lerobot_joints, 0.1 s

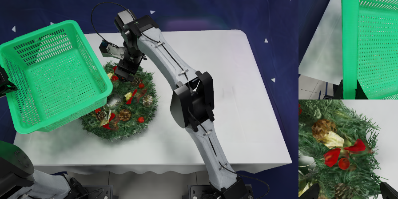R joints 32 145 145 -76 -13 -39, 438 88 107, 8 31 -95, 95 -30 -2, 92. L joints 39 94 99 -84 17 6, 281 397 244, 32 -11 -94, 48 -83 26, 15. Camera -4 3 747, 44 0 -90, 0 -100 0
{"right_j1.pos": 32.0, "right_j2.pos": 145.1, "right_j3.pos": 144.8, "right_j4.pos": -75.9, "right_j5.pos": -12.5, "right_j6.pos": -38.7, "right_grip.pos": 100, "left_j1.pos": 39.3, "left_j2.pos": 94.0, "left_j3.pos": 99.1, "left_j4.pos": -84.0, "left_j5.pos": 16.9, "left_j6.pos": 5.8, "left_grip.pos": 16}

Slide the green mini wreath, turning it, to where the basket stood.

{"right_j1.pos": 32.4, "right_j2.pos": 145.3, "right_j3.pos": 144.5, "right_j4.pos": -75.3, "right_j5.pos": -13.0, "right_j6.pos": -39.4, "right_grip.pos": 100, "left_j1.pos": 39.3, "left_j2.pos": 93.4, "left_j3.pos": 99.1, "left_j4.pos": -83.9, "left_j5.pos": 16.7, "left_j6.pos": 5.6, "left_grip.pos": 0}
